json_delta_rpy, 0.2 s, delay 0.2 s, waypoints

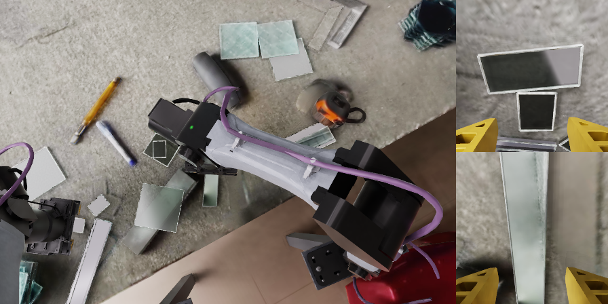R 279 -18 34, -1 -1 -100, -43 -90 1, 47. L 264 301 24, -1 0 -100, 88 -47 -1, 48. Camera 149 -1 755, 19 -7 -98, -36 -93 0

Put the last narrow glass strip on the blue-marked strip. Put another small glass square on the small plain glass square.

{"right": {"position": {"x": -2.5, "y": 5.0, "z": -23.8}, "rotation": {"roll": 0.0, "pitch": -0.2, "yaw": 0.3}}, "left": {"position": {"x": -1.4, "y": -1.9, "z": -26.5}, "rotation": {"roll": -0.4, "pitch": 0.8, "yaw": 0.5}, "grip": 0.55}}
